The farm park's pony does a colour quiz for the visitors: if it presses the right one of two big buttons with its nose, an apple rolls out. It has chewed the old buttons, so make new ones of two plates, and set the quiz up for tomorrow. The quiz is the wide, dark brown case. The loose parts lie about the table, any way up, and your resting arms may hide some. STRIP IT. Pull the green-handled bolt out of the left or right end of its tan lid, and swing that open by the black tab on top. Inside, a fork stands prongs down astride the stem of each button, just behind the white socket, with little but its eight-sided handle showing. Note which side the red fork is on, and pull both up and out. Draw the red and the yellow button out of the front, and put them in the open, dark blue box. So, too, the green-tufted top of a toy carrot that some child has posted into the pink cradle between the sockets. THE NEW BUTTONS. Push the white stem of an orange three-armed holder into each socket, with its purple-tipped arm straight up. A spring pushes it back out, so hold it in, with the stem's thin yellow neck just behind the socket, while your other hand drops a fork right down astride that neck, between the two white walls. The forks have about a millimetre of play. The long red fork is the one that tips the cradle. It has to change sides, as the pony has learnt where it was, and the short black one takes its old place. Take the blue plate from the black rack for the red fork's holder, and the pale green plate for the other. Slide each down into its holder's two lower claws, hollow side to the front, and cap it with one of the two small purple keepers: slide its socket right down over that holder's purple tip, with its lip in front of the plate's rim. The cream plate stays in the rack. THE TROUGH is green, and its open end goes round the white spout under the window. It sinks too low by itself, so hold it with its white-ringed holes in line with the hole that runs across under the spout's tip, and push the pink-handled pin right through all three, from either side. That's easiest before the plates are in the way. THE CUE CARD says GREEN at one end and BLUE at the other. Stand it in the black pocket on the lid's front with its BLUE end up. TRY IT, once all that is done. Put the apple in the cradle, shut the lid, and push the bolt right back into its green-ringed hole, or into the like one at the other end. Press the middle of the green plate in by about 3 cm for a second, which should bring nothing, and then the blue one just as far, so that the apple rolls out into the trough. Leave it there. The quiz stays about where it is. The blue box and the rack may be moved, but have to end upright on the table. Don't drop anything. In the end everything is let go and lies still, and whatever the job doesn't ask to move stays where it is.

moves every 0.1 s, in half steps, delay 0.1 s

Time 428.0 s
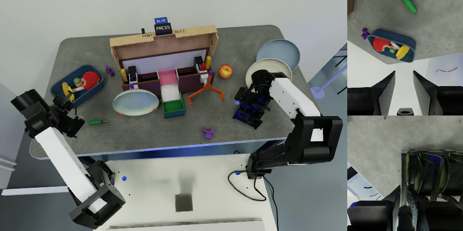C562 R582690349502600501552498585009 L394653341468571563436533430030

R499500504
R499500504
R499500504
R499500504
R499500504
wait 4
R499500502502500501522
R499500502500500500522
R502500501500498500517
R510500500
R509498502
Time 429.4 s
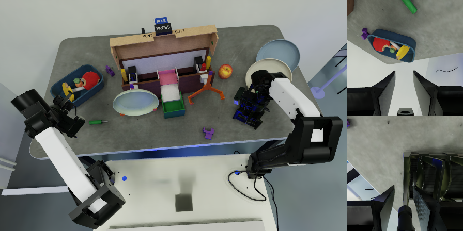C562 R581690349499600501552499585029 L394653341468571563436533430030

R509498502
R506500502
R504458505502502497500
R503418510504504495500
R505426529512516491505
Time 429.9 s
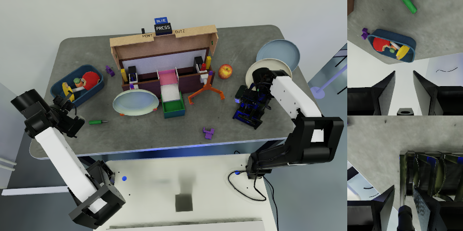C562 R582682351502600504552495585029 L394653341468571563436533430030

R508458542517526488505
R512476560523532487508
R514474574525532487505
R516472578528532486507
R517472576528532486505
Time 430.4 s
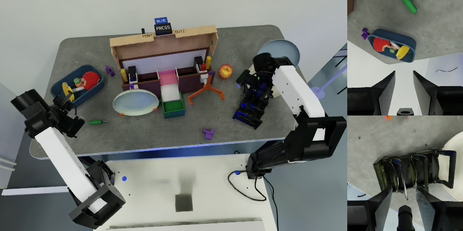C562 R585675364515597518567477571039 L394653341468571563436533430030

R522470577530532487508
R524468577530532487506
R530464573530530487508
R532462570529528489506
R526468555523522493500
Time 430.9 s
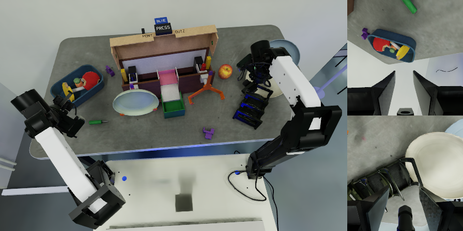C562 R590667381529590533576457548050 L394653341468571563436533430030

R535456562522522494506
R546442575523522493505
R561434582520522493506
R566436578516518495500
R565452563512512497500
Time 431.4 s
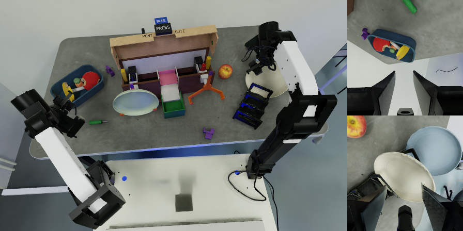C562 R601654398539582541580448528058 L394653341468571563436533430030

R561466549508506499500
R557474544507502500500
R561484542508498503500
R565494540509496504500
R567498541512494504500
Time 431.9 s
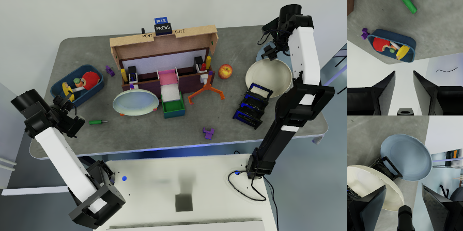C562 R617648407540580545582447523058 L394653341468571563436533430030

R567502541513490503500
R566508538516486502500
R564510534516486502500
R542508527512490501500
R532510524510490500500
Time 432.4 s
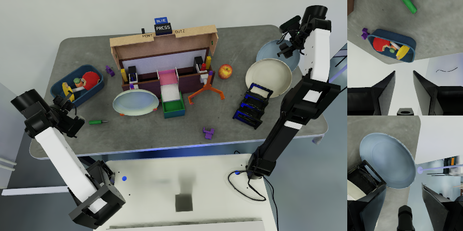C562 R632650413535576554582447523058 L394653341468571563436533430030

R529514522509488502500
R533514520509490502500
R528514516509492502500
R518510516507494500500
R515508517507494500500
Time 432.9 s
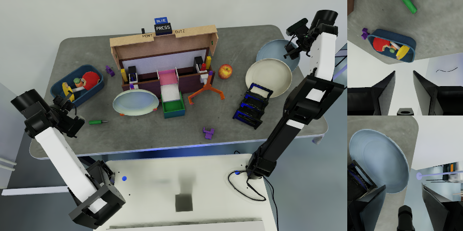C562 R638653416530574560581447526058 L394653341468571563436533430030

R515506514507494500500
R516508512506494502500
R516508512504496501500
R513508513504496501500
R509502512
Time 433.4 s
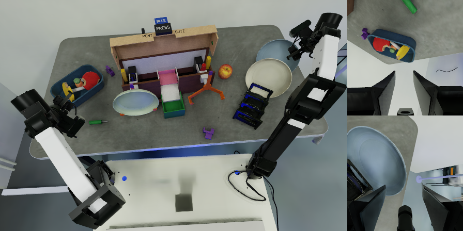C562 R641654417528573562580447527058 L394653341468571563436533430030

R504500511
R501500508
R501500508
R501502508
R501502508
R501500506
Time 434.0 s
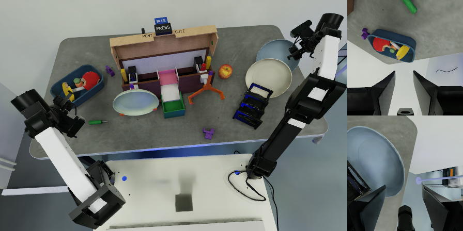C562 R642654418527572564580446527058 L394653341468571563436533430030

hold
hold
hold
R499512517505486496482
R501522531509474492482
R502522527508478493488
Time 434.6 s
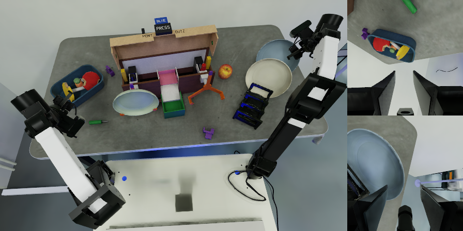C562 R641656421523570568577444531042 L394653341468571563436533430030

R503520522504488495487
R503514522502494497489
R503518522501496498494
R501516518
R501510516503496500500
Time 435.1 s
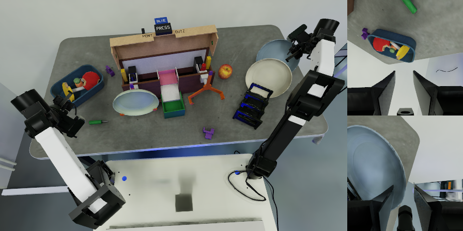C562 R643661425521568570574442534031 L394653341468571563436533430030

R500508513
R500508513
R501510511
R501510511500498500500
R500506507
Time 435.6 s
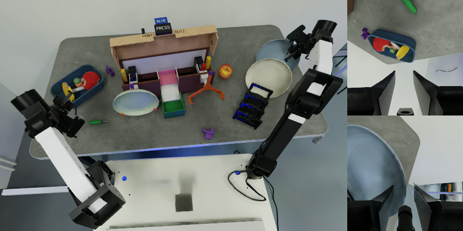C562 R643663428520567571574442535031 L394653341468571563436533430030

hold
R499498502501498498469
R500498500501498498469
R498500499500500500482
hold
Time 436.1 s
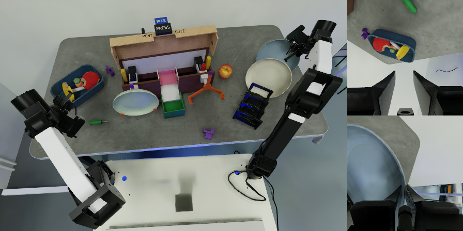C562 R643663429519567572573441535005 L394653341468571563436533430030

R498502499498500499495
R498502499498500499495
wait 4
R499472492506502495495
R495444486513500493495
R495420486521500489496
R496408489525500487496
R494404491528500486496
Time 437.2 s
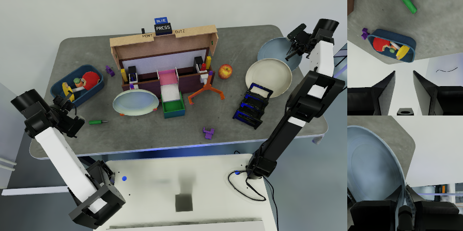C562 R641653425523560577570435530004 L394653341468571563436533430030

R493406490528500486496
R477400485527496488496
R462390481526490492496
R441384475525484497496
R425388473522480501496
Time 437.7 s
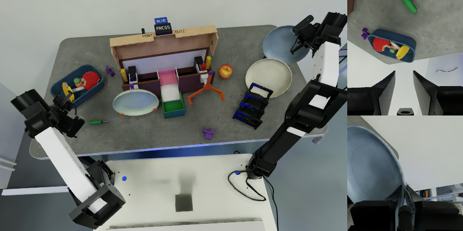C562 R635632420524544587563425520004 L394653341468571563436533430030

R416400466518478503496
R409408461516478505496
R419428458515480504496
R429450458510482503496
R436466459506484502496
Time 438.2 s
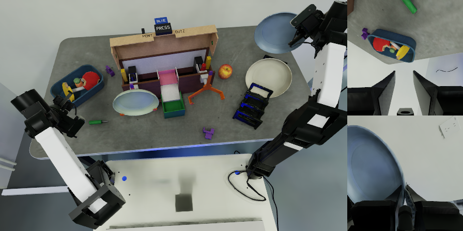C562 R617615411510535593561424522004 L394653341468571563436533430030

R456474472504488501496
R456482466506488499496
R447492457504486498496
R436490449504482498496
R454482465506484499496
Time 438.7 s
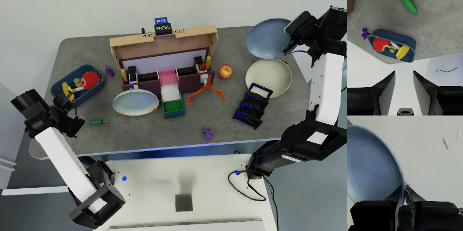C562 R605614402501535594558424528004 L394653341468571563436533430030

R458494463504486498496
R454508455501486496496
R443510446501482496496
R458498463504486498496
R460506464502486497496
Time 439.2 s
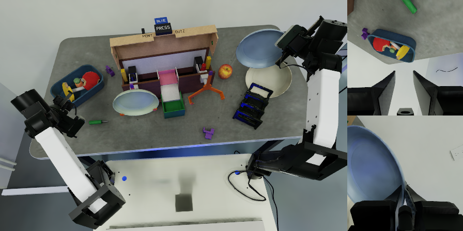C562 R595616392492536593553423535004 L394653341468571563436533430030

R454516458501486496496
R443518449501482496496
R461506465504488498496
R460512470504488498496
R453520466502486497496
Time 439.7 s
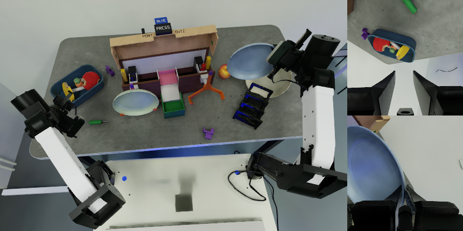C562 R586623383485538591548422541004 L394653341468571563436533430030

R442524461502484497496
R462510474504490498496
R462514481504490498496
R452522481504490498496
R438528475504486501496
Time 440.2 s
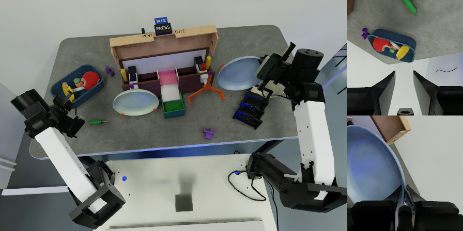C562 R574632376476541588541422548004 L394653341468571563436533430030

R461510485506492502496
R459508494508494503496
R448516498508494503496
R438522495506492505496
R458508498508496506496
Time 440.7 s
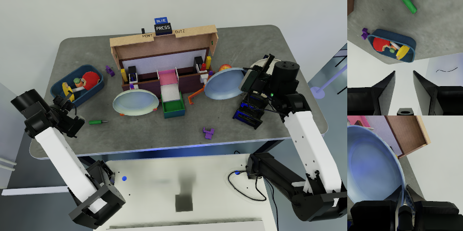C562 R561641373468542585536422552004 L394653341468571563436533430030

R469500504511498506496
R471500508511498506496
R470502507508498506496
R475496506508500506496
R481492505508500506496
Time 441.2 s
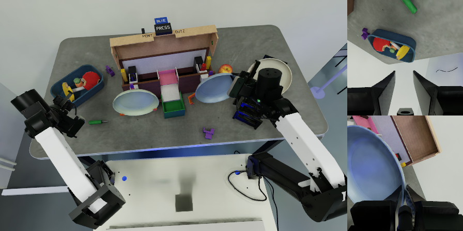C562 R554646373466540585535422551004 L394653341468571563436533430030

R485490506508500506496
R486490505506500505496
R486490505506500505496
R486490505506500505496
R486490505506500505496
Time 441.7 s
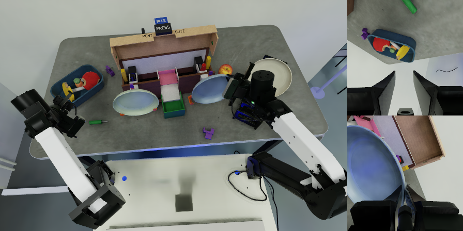C562 R551649374465539585535421551004 L394653341468571563436533430030

R492486504508500506496
R495482504507500508496
R498480503505500506496
R499480502505500506496
R499480502505500506496
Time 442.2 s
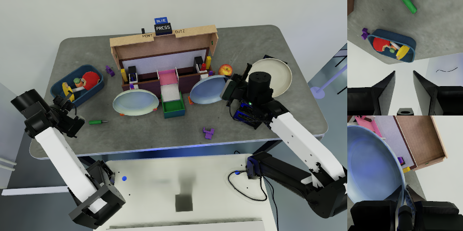C562 R550650374465539585535421551004 L394653341468571563436533430030

R496478502505500506496
R496482502505500504496
R499488502
R500494500
hold
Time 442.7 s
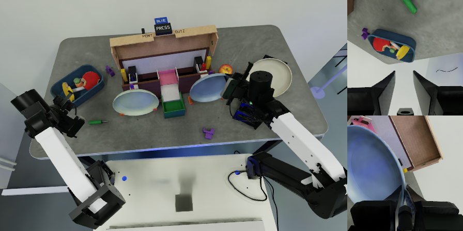C562 R550647374464536586537421549004 L394653341468571563436533430030

hold
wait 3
R499504504
R498508509499498502496
R497512513
R496514512496498502496
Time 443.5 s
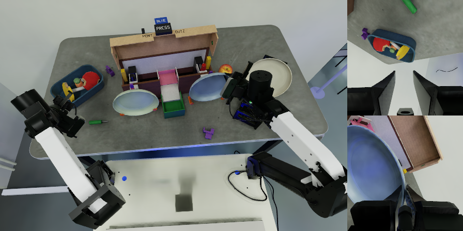C562 R549648376464536586537421549004 L394653341468571563436533430030

R494514511
R497516508496498499496
R497514508
R498516506497496500496
R499512504
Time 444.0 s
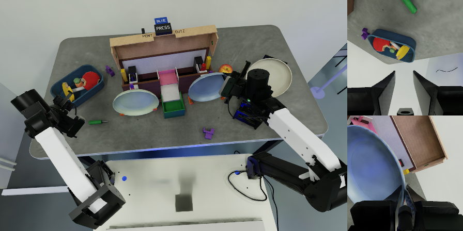C562 R548650378463538585537422551004 L394653341468571563436533430030

R499516502
R497520500
R498520499
R500518500
R500518500
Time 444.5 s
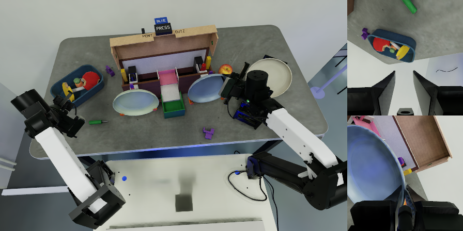C562 R548653378462538584537423551004 L394653341468571563436533430030

R500518500
R500518500
R498520499
R498518499
R500518500
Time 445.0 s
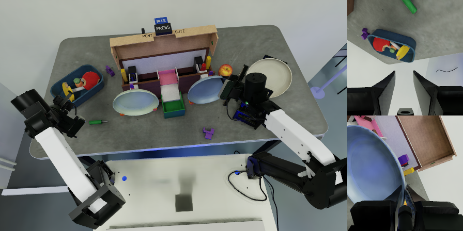C562 R548656378462538584537423552004 L394653341468571563436533430030

R500518500
R500518500
R498512499
R500512497
R500500500500500500496
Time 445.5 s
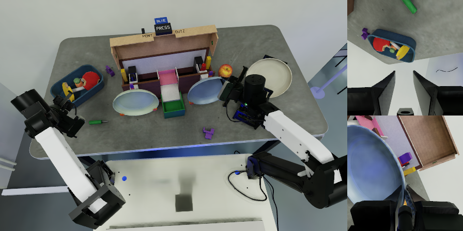C562 R548657378462537585537422551004 L394653341468571563436533430030

hold
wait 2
R500502500500500500526 L499504517502488491500
R500502500500500500526 L498506536503476480500
R512492474498500499520 L495504539504470478500
R525484448497500498505 L494500534507470480500
